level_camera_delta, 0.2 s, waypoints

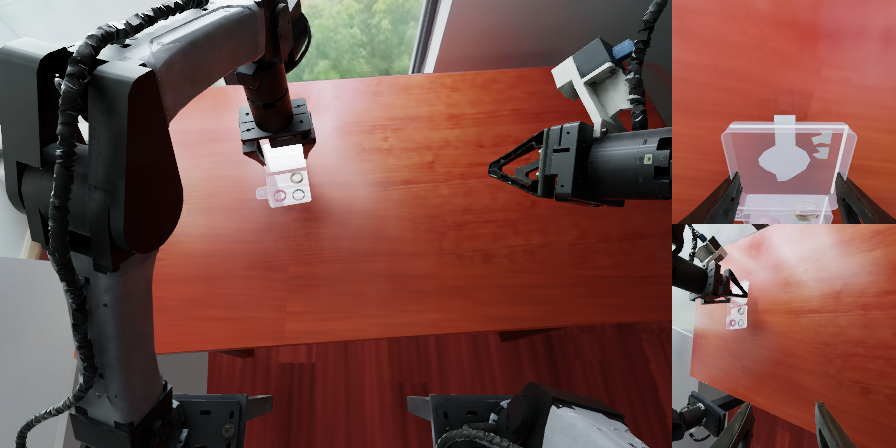R 190 347 215, -52 74 41, 85 51 16, 44. L -92 511 350, 2 100 -6, 98 -1 18, 68. Camera 559, -1 91 40, 100 1 0

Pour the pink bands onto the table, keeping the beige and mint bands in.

R459506508512490530499 L514481474496468494496
